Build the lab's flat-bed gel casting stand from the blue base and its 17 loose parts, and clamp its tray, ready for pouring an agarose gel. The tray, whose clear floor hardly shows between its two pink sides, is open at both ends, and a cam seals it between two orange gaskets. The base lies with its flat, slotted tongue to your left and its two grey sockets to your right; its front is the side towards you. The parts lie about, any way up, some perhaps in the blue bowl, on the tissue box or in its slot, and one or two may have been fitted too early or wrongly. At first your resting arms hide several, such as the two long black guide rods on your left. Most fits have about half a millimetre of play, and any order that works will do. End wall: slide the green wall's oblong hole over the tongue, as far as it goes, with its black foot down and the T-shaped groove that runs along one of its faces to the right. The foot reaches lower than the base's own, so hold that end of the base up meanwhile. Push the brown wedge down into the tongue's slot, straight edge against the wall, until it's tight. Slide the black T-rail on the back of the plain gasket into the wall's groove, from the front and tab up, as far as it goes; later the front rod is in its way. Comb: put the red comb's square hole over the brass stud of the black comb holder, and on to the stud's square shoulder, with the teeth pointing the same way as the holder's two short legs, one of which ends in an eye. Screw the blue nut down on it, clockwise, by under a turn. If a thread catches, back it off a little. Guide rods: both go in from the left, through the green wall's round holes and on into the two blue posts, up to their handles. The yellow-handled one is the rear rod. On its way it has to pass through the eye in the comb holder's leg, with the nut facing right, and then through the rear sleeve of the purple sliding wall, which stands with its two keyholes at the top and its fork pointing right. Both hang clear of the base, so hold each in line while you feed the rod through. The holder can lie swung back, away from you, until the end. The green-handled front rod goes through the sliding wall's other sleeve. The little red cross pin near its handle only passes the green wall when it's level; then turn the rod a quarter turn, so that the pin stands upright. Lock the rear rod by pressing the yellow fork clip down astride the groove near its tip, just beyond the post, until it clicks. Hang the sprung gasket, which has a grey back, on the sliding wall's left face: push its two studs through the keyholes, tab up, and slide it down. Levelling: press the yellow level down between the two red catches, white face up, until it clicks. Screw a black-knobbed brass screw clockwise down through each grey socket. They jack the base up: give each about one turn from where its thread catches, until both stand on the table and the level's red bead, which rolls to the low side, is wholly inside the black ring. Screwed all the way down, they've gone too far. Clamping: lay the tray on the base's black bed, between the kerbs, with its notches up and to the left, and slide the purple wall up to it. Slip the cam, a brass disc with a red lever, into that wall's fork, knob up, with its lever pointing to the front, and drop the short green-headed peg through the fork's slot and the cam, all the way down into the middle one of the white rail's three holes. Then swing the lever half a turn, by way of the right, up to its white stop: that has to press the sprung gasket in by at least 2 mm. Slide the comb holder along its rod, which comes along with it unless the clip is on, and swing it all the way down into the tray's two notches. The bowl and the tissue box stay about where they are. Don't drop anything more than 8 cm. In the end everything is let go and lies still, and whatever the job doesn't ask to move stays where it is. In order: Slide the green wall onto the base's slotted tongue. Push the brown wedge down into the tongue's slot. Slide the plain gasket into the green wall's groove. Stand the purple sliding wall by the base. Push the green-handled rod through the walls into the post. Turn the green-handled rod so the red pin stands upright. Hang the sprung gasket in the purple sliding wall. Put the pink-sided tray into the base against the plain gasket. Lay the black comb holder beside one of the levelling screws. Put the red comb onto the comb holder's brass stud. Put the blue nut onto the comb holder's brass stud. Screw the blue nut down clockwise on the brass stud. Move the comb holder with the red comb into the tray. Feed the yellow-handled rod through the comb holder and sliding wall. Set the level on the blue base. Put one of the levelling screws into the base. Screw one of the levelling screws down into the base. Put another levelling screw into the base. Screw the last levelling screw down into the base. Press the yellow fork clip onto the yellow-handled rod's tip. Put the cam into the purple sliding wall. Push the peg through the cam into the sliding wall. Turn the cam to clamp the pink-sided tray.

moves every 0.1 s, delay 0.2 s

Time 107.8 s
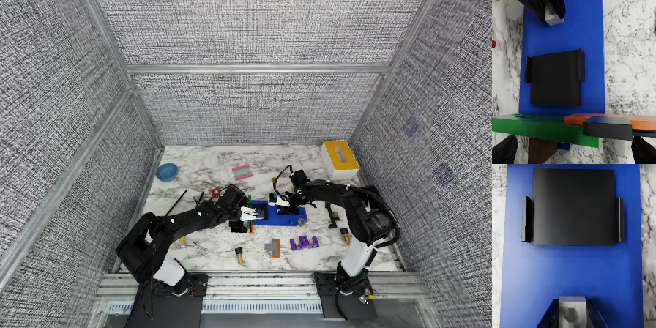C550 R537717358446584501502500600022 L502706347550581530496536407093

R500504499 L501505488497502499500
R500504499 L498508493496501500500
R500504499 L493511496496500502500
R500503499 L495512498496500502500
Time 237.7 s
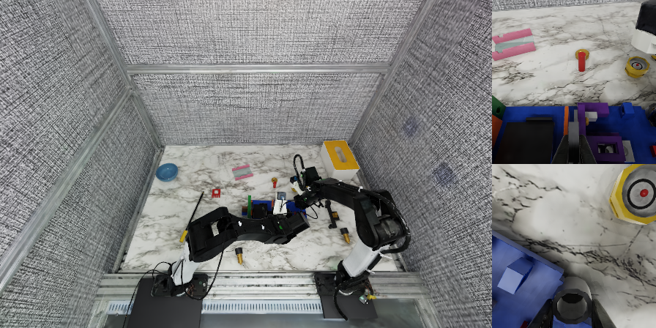C550 R562718369484596523588503547032 L532702358501549587600506496007

L502502501
L503502501
L502502501
L502502501
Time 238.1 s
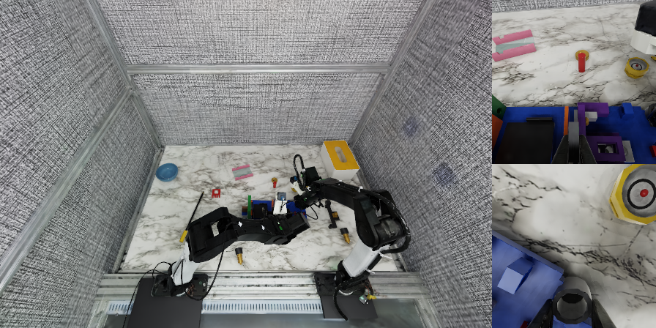C550 R562718369484596523588503547032 L532702358501548588600506496007

hold
hold
hold
hold
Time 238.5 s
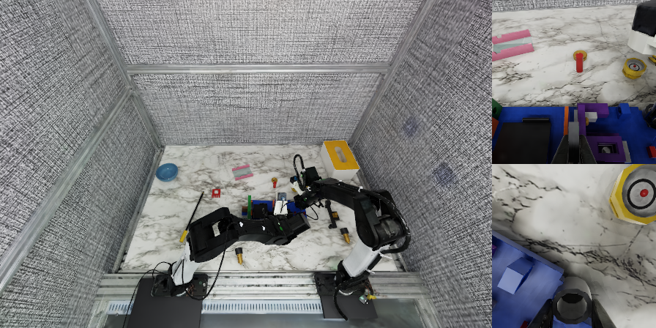C550 R562718369484596523588503547032 L533702358502548588600504496007

L498502502498499501493
L498503503496499501493
L499503503496499501493
L499502501496500501493
L499502501497500501493
L498502501497500501493
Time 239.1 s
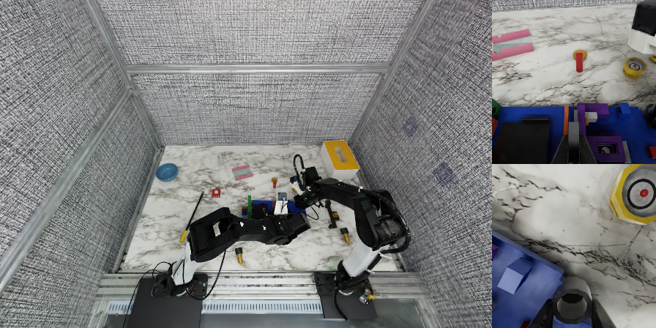C550 R562718369484596523588503547032 L533702358501548588600505496007

L498502501497500501493
L498502501497500500493
hold
hold
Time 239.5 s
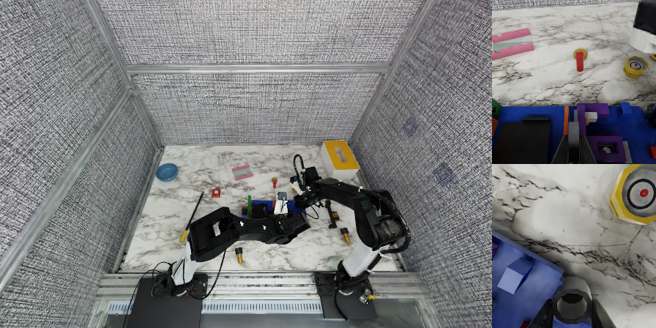C550 R562718369484596523588503547032 L533702358501549587600505496007

hold
hold
hold
L499502499497500500493
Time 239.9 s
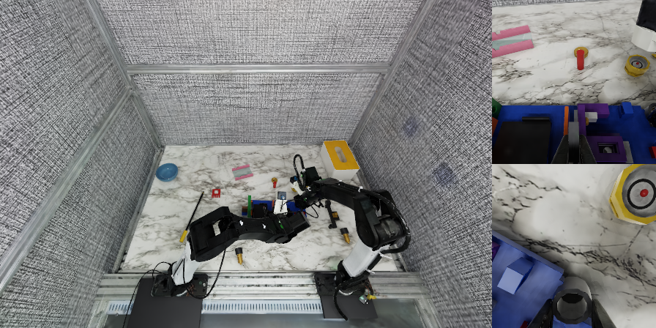C550 R562718369484596523588503547032 L533703359501550586600505496007

L499504499494499500493
L500503500494499500493
L500503501495499500493
L500504500
L500504500
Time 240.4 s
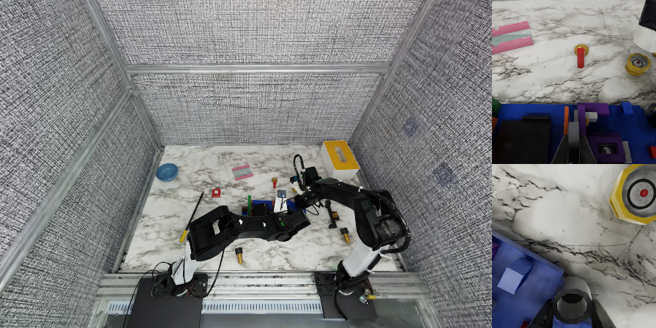C550 R562718369484596523588503547032 L533702359500554584600504497007

L500504500
L500504500
L500504500
L500504500
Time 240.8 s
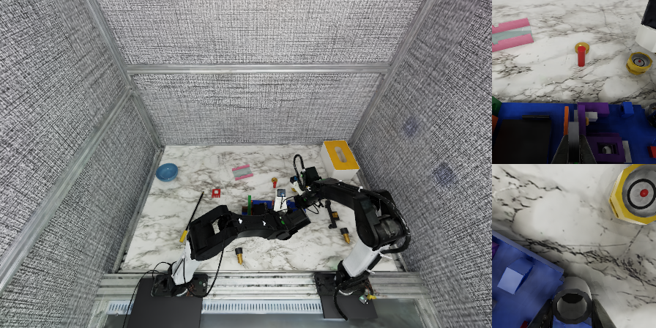C550 R562718369484596523588503547032 L533702359500555583600504497007

L503504498
L505504497
L505503497
L505502497
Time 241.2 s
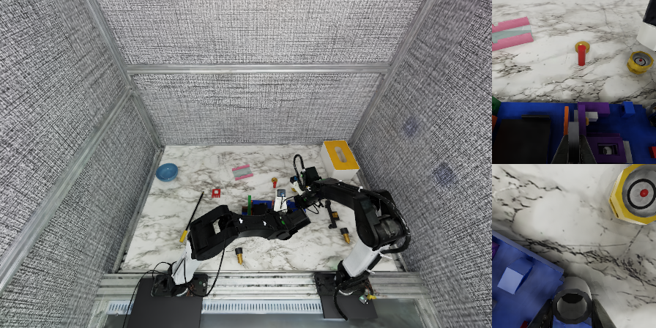C550 R562718369484596523588503547032 L533703359500556583600504498007

L505502498
L505502498
L505503498
L506502498
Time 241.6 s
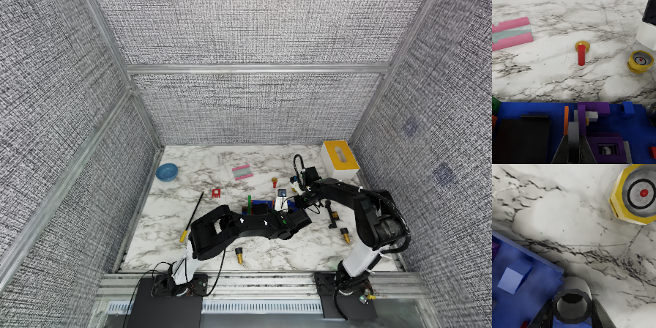C550 R562718369484596523588503547032 L533703359499556583600505498007

L507502499
L507502499
L507502499501501499493
L506502498
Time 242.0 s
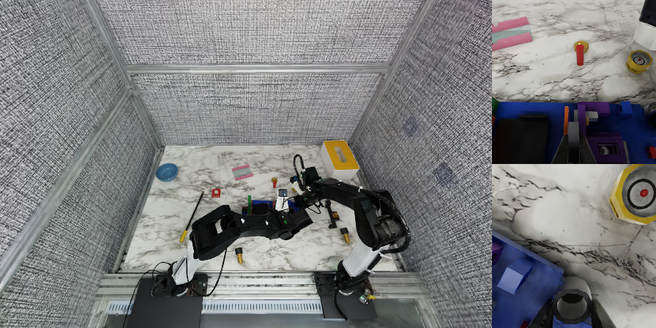C550 R562718369484596523588503547032 L534703359499556583600505498007

L505502498
L505502499
L505502499
L505502499
L504502499
L503502499
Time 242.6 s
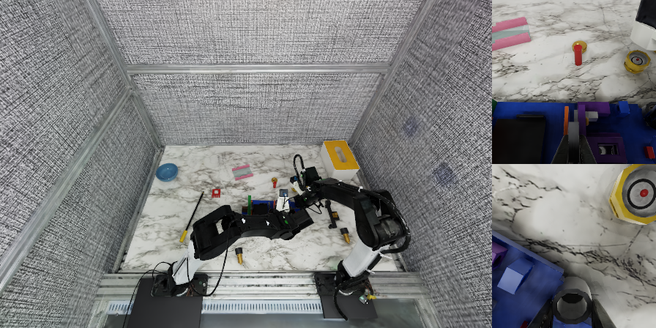C550 R562718369484596523588503547032 L535703359499556583600505498007

L502501499
hold
hold
hold
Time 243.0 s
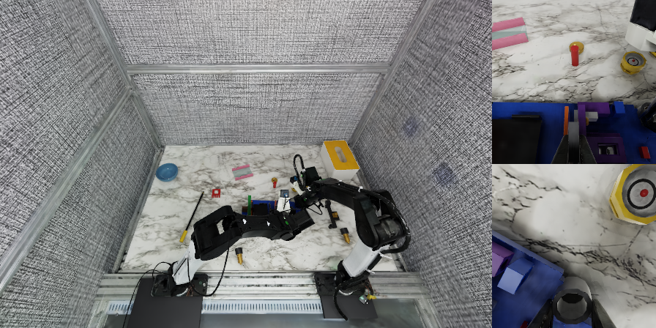C550 R562718369484596523588503547032 L536703359500555584600504497007

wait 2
L506502498500499498493
L513503497499498496493
L511504498499499495493
L507504499499501494493
L505505499498504495493
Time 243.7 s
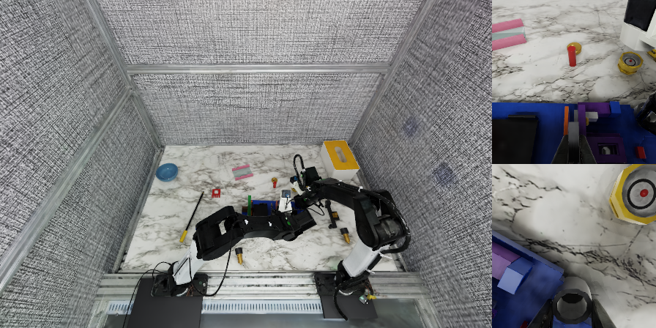C550 R562718369484596523588503547032 L537703359499554584600506498007

L504506499498506498493
L504508497497504498493
L504509494496502499493
L503510494496500497493
